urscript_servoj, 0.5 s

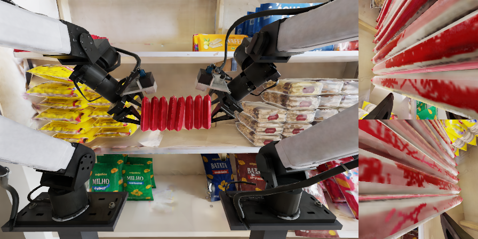R joints 10 46 44 -53 -35 -80, 185 -100 187, 36 64 -67, 88 1 48, 65. L joints -11 45 43 -53 33 79, 183 101 182, 37 -62 -69, -88 1 -48, 65. Camera -266 -9 298, 96 0 -29, 0 -100 -1
servoj([0.1739, 0.8073, 0.7665, -0.9301, -0.6028, -1.3984]) # right
rq_move(75) # right
servoj([-0.1971, 0.7854, 0.7491, -0.9302, 0.5687, 1.3832]) # left
rq_move(73) # left

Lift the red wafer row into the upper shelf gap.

servoj([0.2637, 0.8172, 1.0940, -1.2460, -0.7809, -1.3141]) # right
rq_move(76) # right
servoj([-0.2104, 0.7913, 1.0834, -1.2754, 0.8264, 1.3640]) # left
rq_move(76) # left
